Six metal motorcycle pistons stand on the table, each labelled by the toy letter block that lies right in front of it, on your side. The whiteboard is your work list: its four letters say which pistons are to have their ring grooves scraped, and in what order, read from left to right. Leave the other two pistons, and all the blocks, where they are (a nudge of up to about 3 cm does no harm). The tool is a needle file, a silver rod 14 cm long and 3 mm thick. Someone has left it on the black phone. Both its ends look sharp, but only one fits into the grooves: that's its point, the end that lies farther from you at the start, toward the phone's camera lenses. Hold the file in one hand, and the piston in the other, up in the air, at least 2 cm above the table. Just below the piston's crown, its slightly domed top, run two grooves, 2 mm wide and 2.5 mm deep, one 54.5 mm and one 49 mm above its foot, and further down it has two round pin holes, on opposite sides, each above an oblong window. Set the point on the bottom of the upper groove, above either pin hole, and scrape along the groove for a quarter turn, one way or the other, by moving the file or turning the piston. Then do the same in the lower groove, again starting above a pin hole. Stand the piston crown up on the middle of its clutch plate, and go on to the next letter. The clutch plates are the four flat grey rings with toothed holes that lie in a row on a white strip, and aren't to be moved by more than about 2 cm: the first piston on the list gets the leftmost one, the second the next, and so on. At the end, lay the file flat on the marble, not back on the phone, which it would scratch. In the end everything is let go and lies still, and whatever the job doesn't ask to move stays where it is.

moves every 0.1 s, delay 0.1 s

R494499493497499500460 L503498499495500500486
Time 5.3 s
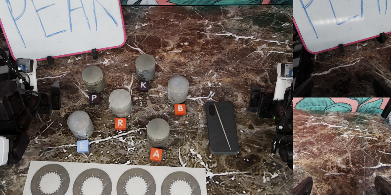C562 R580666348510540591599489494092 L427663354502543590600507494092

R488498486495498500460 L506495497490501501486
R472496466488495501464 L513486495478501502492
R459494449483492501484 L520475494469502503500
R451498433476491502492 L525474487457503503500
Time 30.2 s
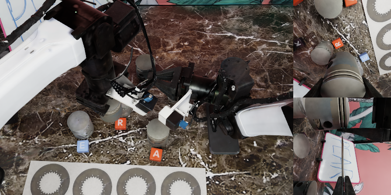C562 R499642341403498525503400503002 L477643321499600495461495408057

L500502499
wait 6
R498499497496499502498
R495499495492498503498
R493499493492498503498
R491498492495497502498
R492498492497497501498
R492498493498497501498
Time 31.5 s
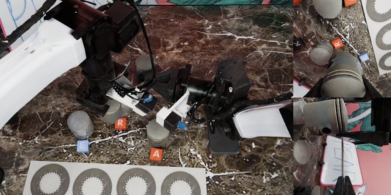C562 R496643339403498523504400509002 L477643321499600495461495408057

R492498493498497501498
R492498492498497501498
R494498494496498502498
R496498496494498502498
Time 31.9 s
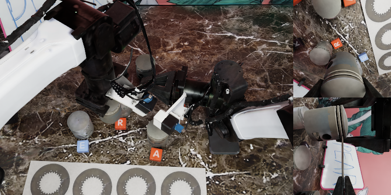C562 R495643337402498521504401510002 L476643320498600494461494408057

R497498497494499502498 L501501502
R498498498496499502498 L501501502
R499498499503499500498 L501501502
R499497499509499499498 L501501502
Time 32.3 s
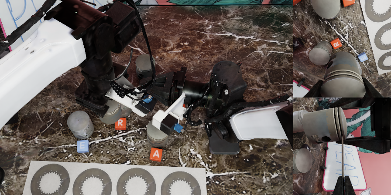C562 R494643337402498521504401513002 L476643320498600494461494408057

R499497499509499499498 L501501502
R499497499507499499498 L501500502
R500498500501500500498 L501500502
R501499501497500501498 L501499502
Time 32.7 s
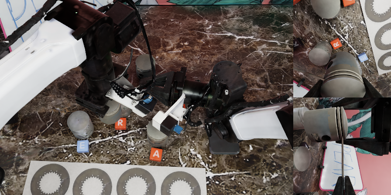C562 R494642337402498521503400507003 L476644320498600494461494408057

R501499501496500501498 L501499502
R501499500497500501498 L501499502
R501498500
hold
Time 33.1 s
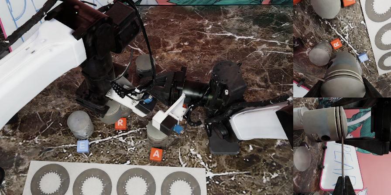C562 R494642337402498521504400509003 L476644321498600494461494408057

hold
hold
hold
hold
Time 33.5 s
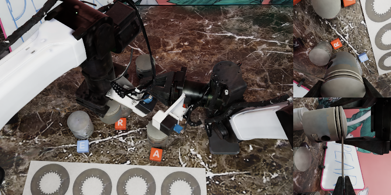C562 R494643337402498521504401510003 L476644321498600494461494408057

R500498501
R500498500
R500498500
R500498500
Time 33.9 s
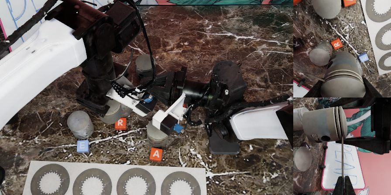C562 R495643337402498522504401511003 L477644321499600494461494408057

R500498500
R499498499
R497498498502499500498
R497498498 L500500500501489500490
R498498498 L500500500501479500490
R498498498 L499500500500462500490
R498498497 L499500500500450500490
R497498497 L499500500500442500490
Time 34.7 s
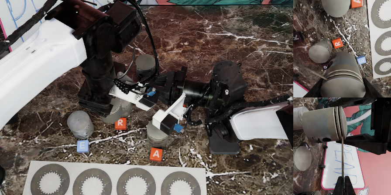C562 R495643338402498522504401511003 L477644321500600494486495401057

R497498497 L500500499500438500490
R497498497 L500500499500436500490
R498499497 L500500499500435500490
R498499498 L500500499500434500490
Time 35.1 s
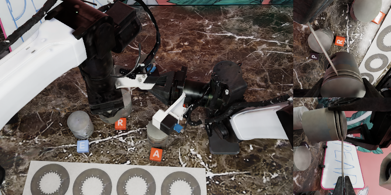C562 R495643338402498522504401510003 L478644321502600495543495410057

R498499498 L499500499500434500490
R498499498 L499500500501433500490
R498499499 L499500500501433500490
R499499499 L500500501501441500490
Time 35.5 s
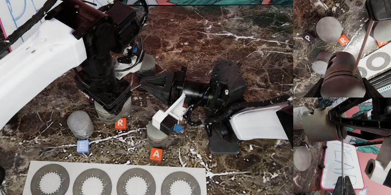C562 R494643337402498522504401509003 L478644321503600497588496452057

R499499499 L499500501501448501490
R500499500 L499500502501464501490
R501499501 L499500502502478500490
R502499502 L499500503502488500490
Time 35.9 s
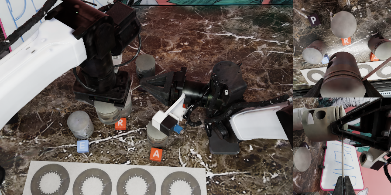C562 R494643337402498521504400509003 L478644321503600497599497490057

R501499502 L499500503502493500490
R501499502 L500500503502496500490
R501499502 L500500503502497500490
R501499502 L500500503
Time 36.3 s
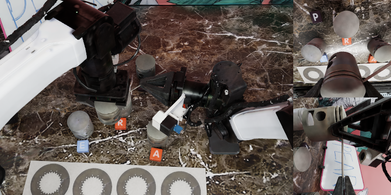C562 R494643337402498521504400509003 L479644320503600497600497495057

R501499502 L500500503
R501499502 L500500503
R501499502 L500500502
hold
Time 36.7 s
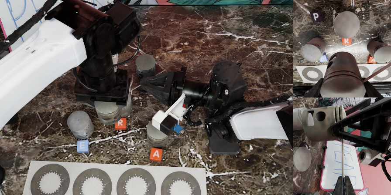C562 R494643337402498521504400509002 L479644321504600498600496496057

hold
hold
hold
hold
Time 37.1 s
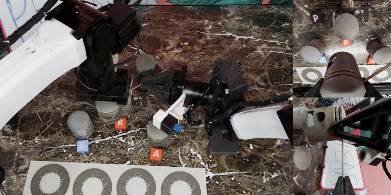C562 R495643338402499521504401510002 L479644321504600499600496496057

hold
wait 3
R507500506500502501498
R514500512500505501498
R514500512500505501498
